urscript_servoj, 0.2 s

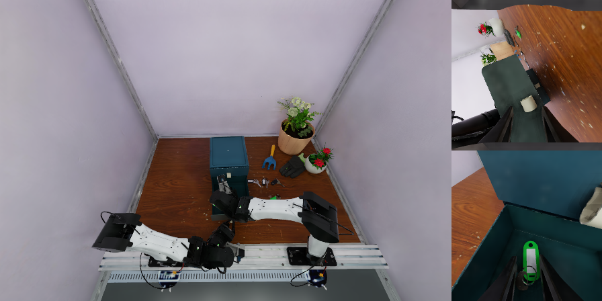R joints 71 105 68 -10 41 33, 266 83 116, 79 25 -56, 32 -95 4, 30. L joints -98 65 22 -1 -61 71, 113 50 109, 81 -46 -35, -11 47 -87, 45. Camera -115 65 867, 65 0 -76, 0 -100 -1
servoj([1.2323, 1.8303, 1.1875, -0.1663, 0.7164, 0.5691]) # right
rq_move(170) # right
servoj([-1.7095, 1.1285, 0.3810, -0.0248, -1.0638, 1.2367]) # left
rq_move(128) # left

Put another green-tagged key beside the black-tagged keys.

servoj([1.2340, 1.8174, 1.1961, -0.1696, 0.7166, 0.5707]) # right
rq_move(179) # right
rq_move(125) # left
